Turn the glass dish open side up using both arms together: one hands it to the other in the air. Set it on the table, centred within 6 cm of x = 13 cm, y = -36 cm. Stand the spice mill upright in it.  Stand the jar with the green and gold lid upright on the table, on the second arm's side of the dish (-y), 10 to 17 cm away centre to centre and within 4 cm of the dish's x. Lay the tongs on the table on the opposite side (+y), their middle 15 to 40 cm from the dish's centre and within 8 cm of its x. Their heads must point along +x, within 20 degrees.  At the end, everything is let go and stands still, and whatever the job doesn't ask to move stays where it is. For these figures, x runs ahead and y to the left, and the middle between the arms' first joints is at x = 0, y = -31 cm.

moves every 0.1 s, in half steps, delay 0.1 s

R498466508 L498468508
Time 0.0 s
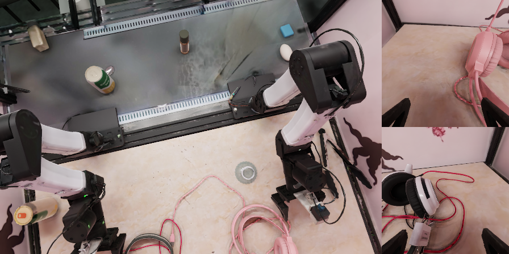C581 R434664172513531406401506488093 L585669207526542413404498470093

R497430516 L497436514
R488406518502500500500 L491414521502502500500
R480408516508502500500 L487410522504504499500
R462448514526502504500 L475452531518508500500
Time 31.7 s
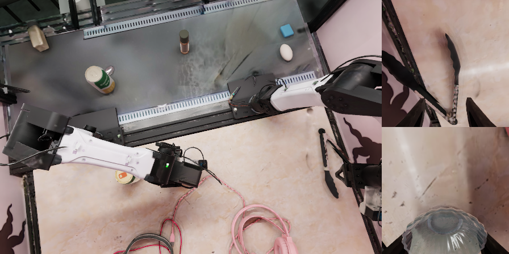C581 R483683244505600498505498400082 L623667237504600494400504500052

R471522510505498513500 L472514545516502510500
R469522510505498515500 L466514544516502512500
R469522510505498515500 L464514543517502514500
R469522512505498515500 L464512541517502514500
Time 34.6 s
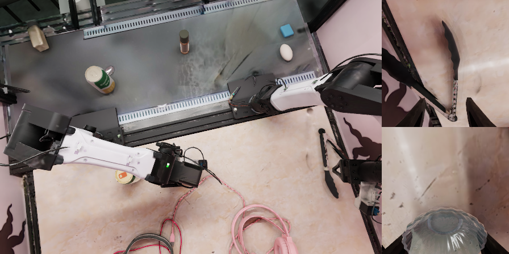C581 R483683244504600498505498400082 L622669240502600497400502501052

R472518508503500513500 L484502515507500506500
R472518508505500513500 L484502515507500506500
R471518510505500513514 L484502515507500506500
R471518510505500513511 L484502515507500506500
R472516508503500513508 L484502515507500506500
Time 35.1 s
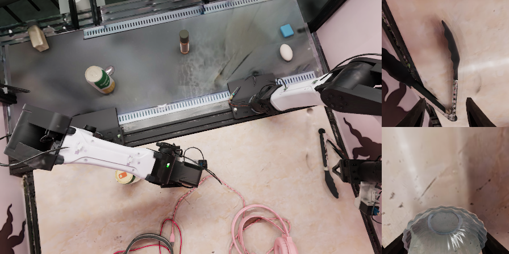C581 R482684245503600499505499400092 L622669241502600498400502501052

R478510507504500509500 L487502514507500506500
R480508506502500509500 L490502508505500505500
R480508506502500509500 L495502505
R482476506502500509500 L490522516
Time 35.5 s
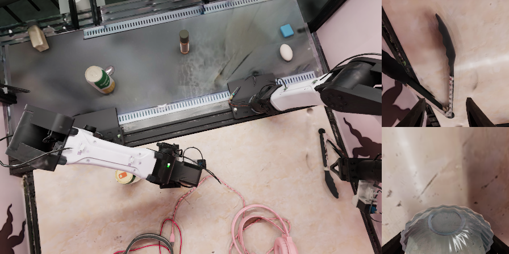C581 R482685245502600499505499400092 L620669242500600500400500501052

R482446506503498507500 L486542528
R487436505503500507500 L485546530
R494420519502498502500 L499546516
R492416535500496502500 L510548502493500492500
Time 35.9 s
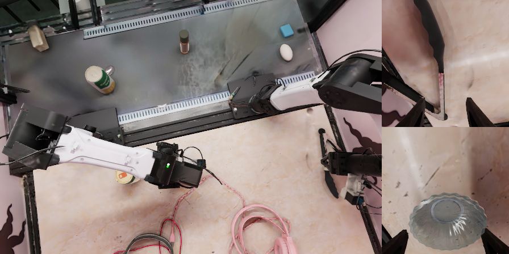C581 R482678245501600499505499400092 L616675248496600503400496500052

R486434536 L513540497493500492500
R485446550500498502500 L514534493495500493500
R487456561500498500500 L519530490493500492500
R492458572498498500500 L514532491495502495500
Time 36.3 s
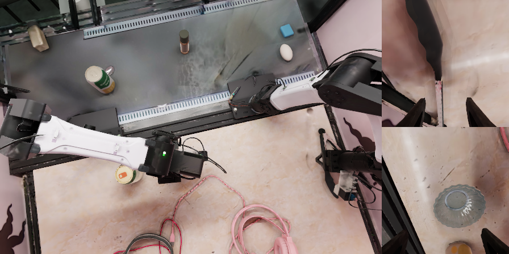C581 R482670253501600498509498400092 L616680248499600501400499500052

R497458579497498495500 L510534494
R501460578497500495500 L510530494
R501462580495502493500 L510530494
R502468558497504495500 L507530497
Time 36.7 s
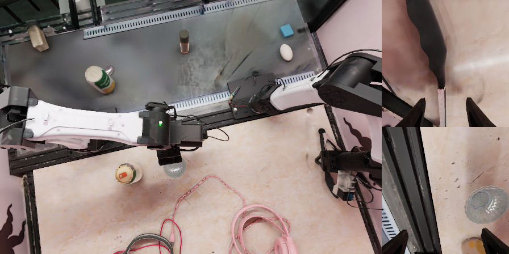C581 R482666267503600497515497401092 L617683248501600499400501500052

R502466558497504493500 L504526499
R503466560497504493500 L504524499
R505462573496502491500 L504522501
R503468560497502493500 L502522500
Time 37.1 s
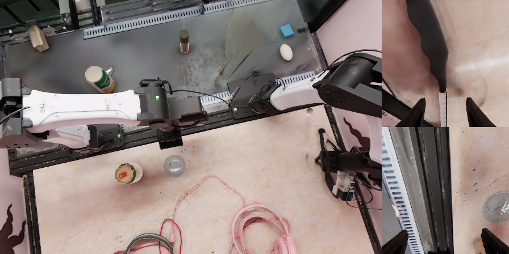C581 R483663279507600496517495402092 L617683248501600499400501500052

R504470556497502493500 L502522500
R506472559497504495500 L502522500
R507472571497502493500 L502522500
R505480561 L502522502
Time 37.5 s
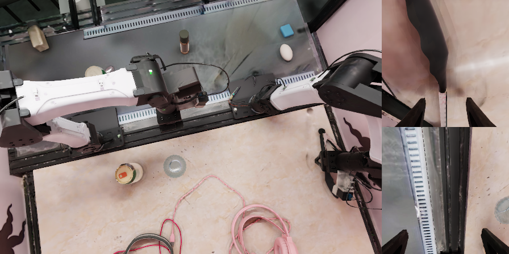C581 R484659291512599496520494402092 L617683248501600499400501500052

R504482556497502495500 L502522500
R506480559497502495500 L502520502
R509476574497500493500 L502520502
R506480559 L502520500
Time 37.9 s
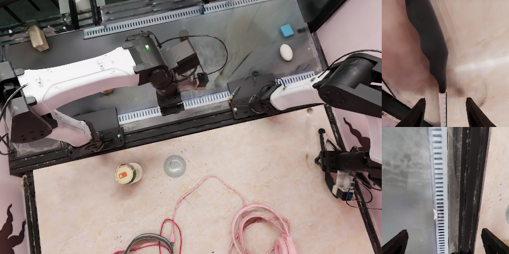C581 R485656303515599497522494403092 L617683248501600499400501500052

R507480555499502496500 L502520500
R508480557499502496500 L502520500
R511476572500500492500 L502520500
R507480561499498494500 L502520500
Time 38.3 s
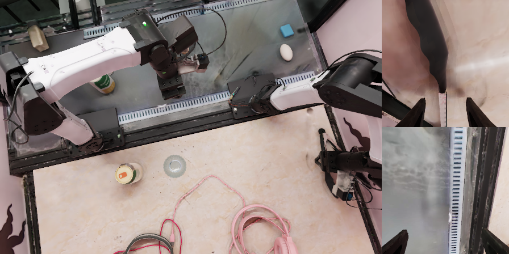C581 R487653314519598499524494403092 L617684248501600499400501500052

R506480557499500494500 L502518500
R510478557499500494500 L502510500
R511476572500498492500 L502504500
R508480559499498494500
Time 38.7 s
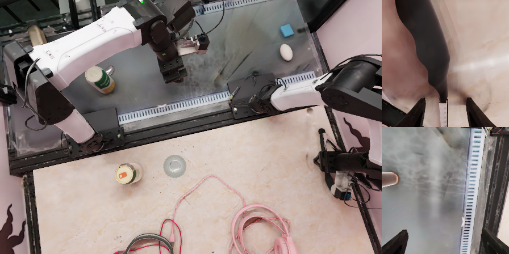C581 R488650326522597501527495404092 L617686248500600500400500501052

R506482557499500494495
R508480557501500494495
R511476572502498492490
R508480559501498494490
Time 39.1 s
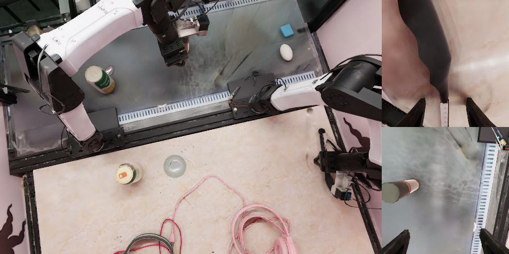C581 R489647338526597504530496405085 L617686248500600500400500501052

R508482559501498496490
R508484557501498496490
R512482568503498495490
R504488548501498496492
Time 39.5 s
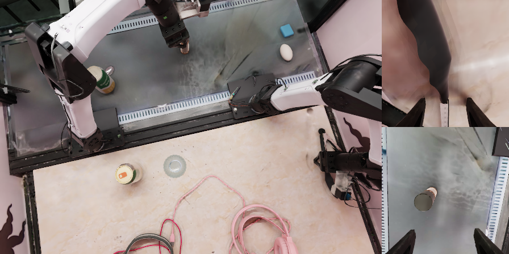C581 R490645350528596508532499405069 L617686248500600500400500501052

R504498540499500496496
R504506529499500496500
R509510535
R507508526
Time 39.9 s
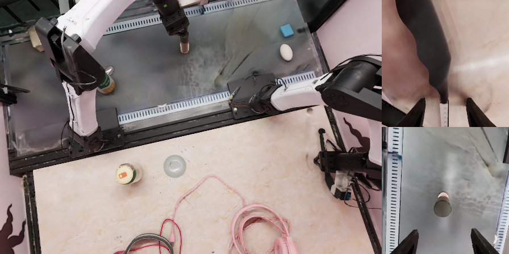C581 R490646356529595510534499406066 L617686248500600500400500501052

R509512516
R507514504
R508516502
R507520504
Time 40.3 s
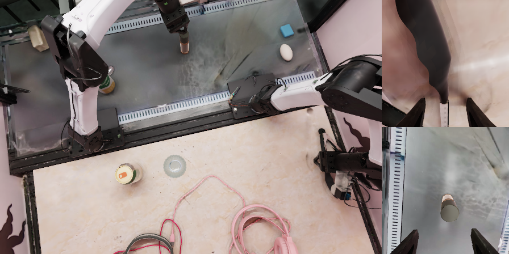C581 R490648358529595509534499406066 L617686248500600500400500501052

R507518506501500496500
R509518506
R509516506503500495500
R508506508504500493500
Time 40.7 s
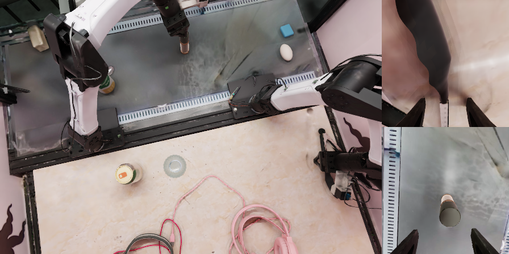C581 R490652359528596508534498406066 L617686248500600500400500501052

R509496506504500493500
R509484506506500493500
R507484504504500493500
R505484503503500495500
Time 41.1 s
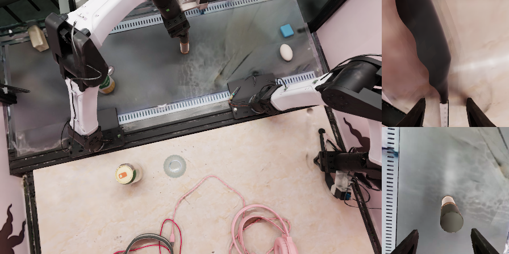C581 R491654359528596509534498406066 L617686248500600500400500501052

R506484501503500495500
R506484501503500495500
R504484501503500495500
R506484501503500495500
R506484501503500495500
R506484501503500495500
R504484501503500495500
R506484501503500495500
R504486501
R504486501
R504486499
R504486499
R502486498
R502486498
R502486498
R502484498
R502486498
R504486499
R502484498
R502484498
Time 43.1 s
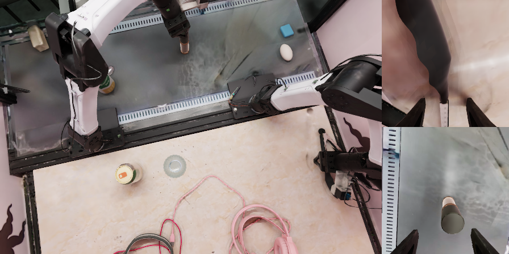C581 R491654359528595509534499406066 L617686248500600500400500501052

R504484499
R504484499 L500500500500500500495
R504484499 L500500500500500500495
R502484498 L500500500500500500490
R502484498 L500500500500500500490
R502486498 L500500500500500500490
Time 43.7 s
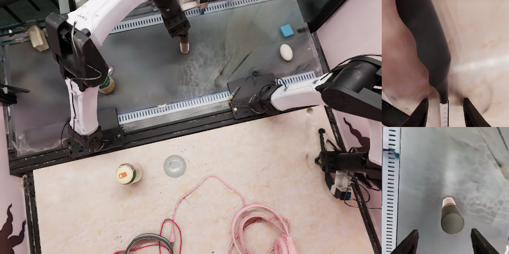C581 R491654359529595509534499406066 L617686248500600500400500501039

R502484498 L500500500500500500490
R502486498 L500500500500500500490
R502484498 L500500500500500500490
R502484498 L500500500500500500490
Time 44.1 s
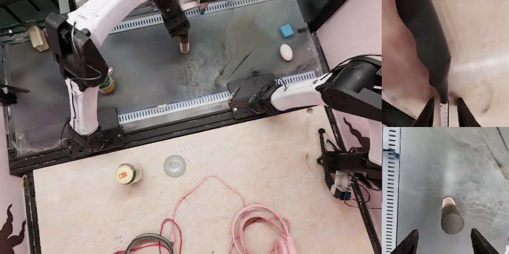C581 R491654359529595509534499406066 L617686248500600500400500501025

R502484498 L500500500500500500490
R502484498 L500500500500500500490
R502484498 L500500500500500500491
R502486500 L500500500500500500493
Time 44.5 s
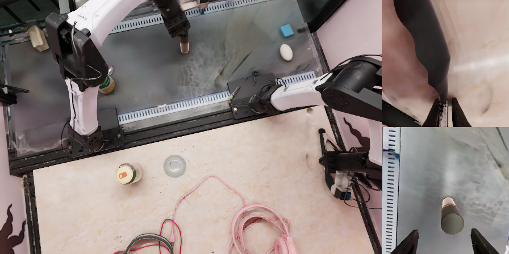C581 R491654359529595509534498406066 L617686248500600500400500501010

R502486500 L500500500500500500495
R502486500 L500500500500500500495
R502486500 L500500498500500500495
R502486500 L500498498500500500495
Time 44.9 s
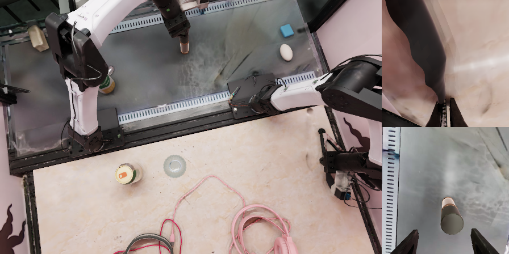C581 R491654359529595509534498406066 L617686248500600500400500501008

R507500495 L500468500500500500505
R510516490 L498440500
R510524490 L500434498
R514534491 L486422489
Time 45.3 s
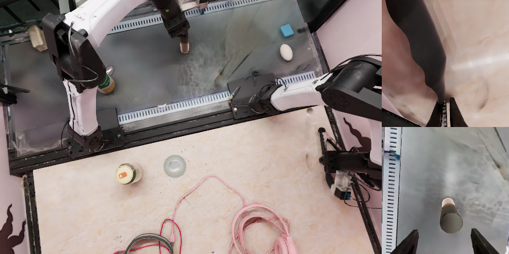C581 R491655358530595509534499406066 L617683248498600502400498501008

R518538494 L468418487497502495500
R518540494 L440430483497504497500
R515536497 L421444477497506497500
R512528503 L425462479497504497500
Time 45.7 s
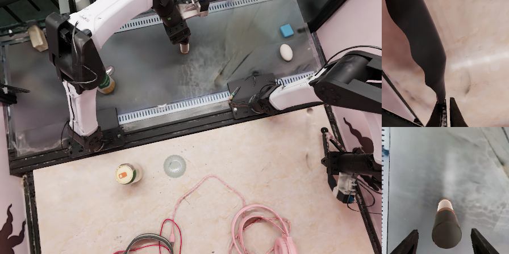C581 R492661357530595509534498406066 L610675246499600501400499504008

R509516504 L418478490498502500500
R508506502 L417486496498502500500
R508500502 L411488495498502498500
R505500497 L438484493
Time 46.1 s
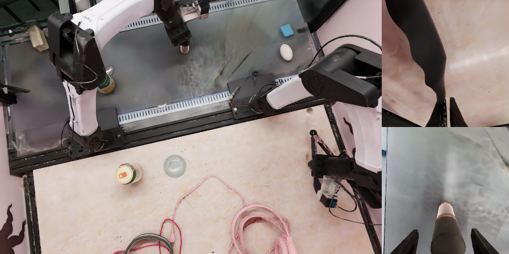C581 R492663358531595510534499406066 L596675245498600503401498510008

R503502497 L440486495495498497500
R503502497 L436490502495498497500
R503502497 L420492509495500495500
R503502497 L441488499493502494500
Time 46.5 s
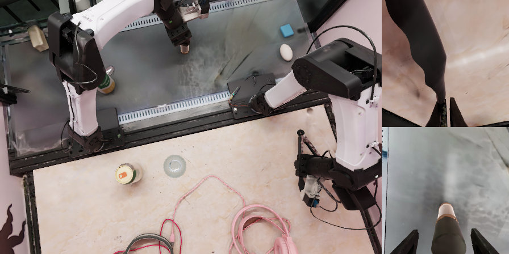C581 R492663358531595510534499406066 L585676246498600504401497514008

R503502497 L446488503493500494500
R503502497 L443492510493498496500
R503502495 L426496521495502497500
R503502497 L446490513493500496500
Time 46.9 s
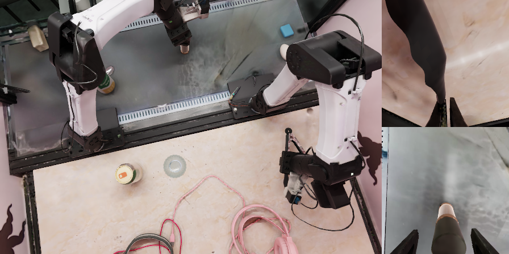C581 R492663358531595510534499406066 L574677249498600504402497518008

R503502497 L450494514493500496500
R503502497 L446500523493500496500
R503502497 L436504529495502497500
R503502497 L445510527495502497500
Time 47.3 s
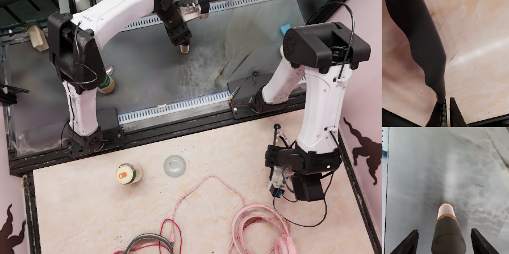C581 R493663358531595510534499406066 L564678253498600503403498523008

R503502497 L462514516493496496500
L471520512495496497500
L481510502492496498500
L492510492490494498500
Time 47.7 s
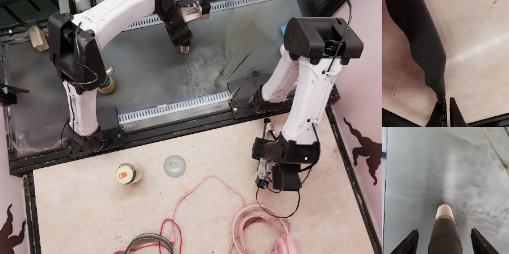C581 R493663357531595510534499406066 L558682258499600505403498524008

L496510489490494498500
L496514491492496498500
L496512489492498498500
L496510489492500498500
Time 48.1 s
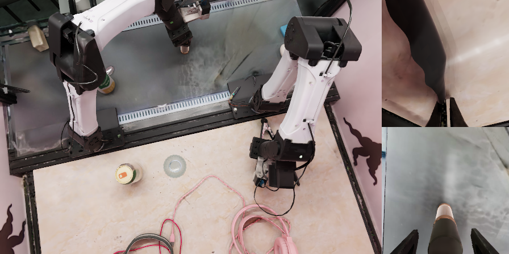C581 R493663357531595510534499406066 L558684258499600503403498523008

L498510489
L498512491
L500514492
L497510493
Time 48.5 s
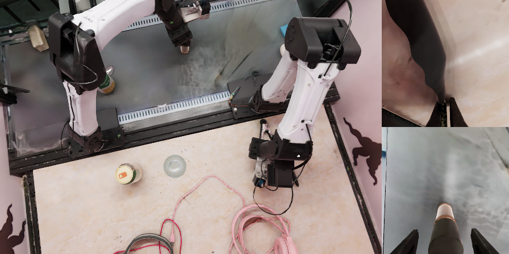C581 R493663357530595510534499406066 L558686257500600501403499523008

L498508498
L498506502
L498506502
L498506502
L498508502
L498506502
L498506502
R500500500500500500495 L498506502500498498537
R500500500500500500495 L498506502500498498537
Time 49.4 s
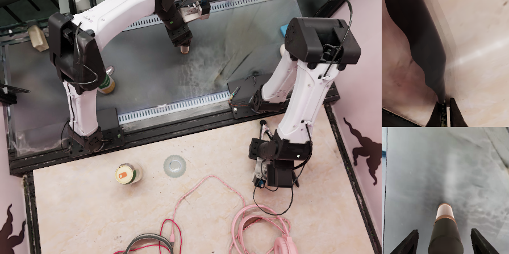C581 R493663357530595510534499406064 L558686257500600500403499523022

R500500500500500500490 L498504500500498500522
R500500500500500500490 L502504500
R500500500500500500490 L502504500
R500500500500500500490 L502504502
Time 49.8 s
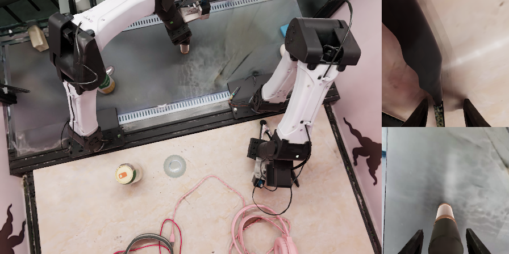C581 R493663357530595510534499406051 L557686257499600501403498523044

R500500500500500500490 L502504502
R500500500500500500490 L502504502
R500500500500500500490 L502504502
R500500500500500500490 L500504502
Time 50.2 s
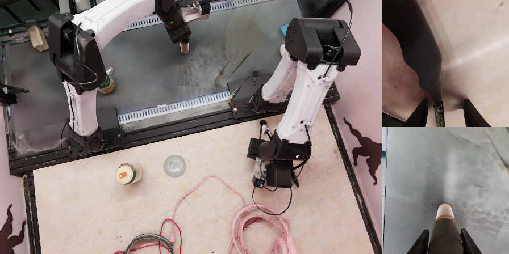C581 R493663357530595510534499406036 L557686257499600501403498523044

R500500500500500500490 L500504502
R500500500500500500490 L502504502
R500500500500500500495 L502504502
R500500500500500500495 L502504502
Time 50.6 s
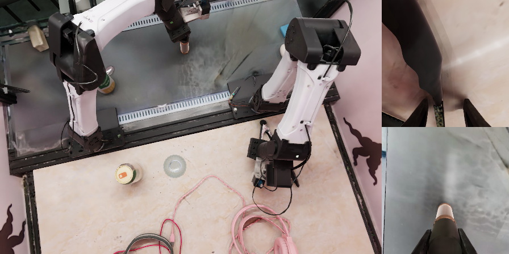C581 R493663357530595510534499406033 L557686257499600501403498523044

R500466500500500500495 L502476502
R500432500500500500505 L502448502
R499410487 L507422495
R499406475 L512404490
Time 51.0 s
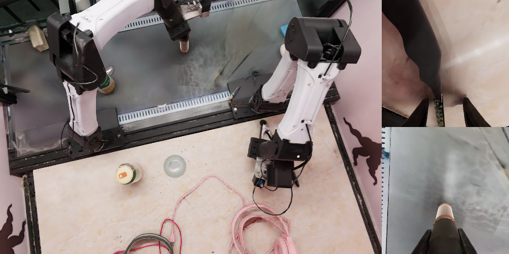C581 R494655359532594512534501406033 L557682256499600501403498523044

R489440438493500505500 L526406493
R488456413490500508500 L534414501
R490468422492498507500 L531434507505504497500
R489482420494498507500 L532440505505506497500
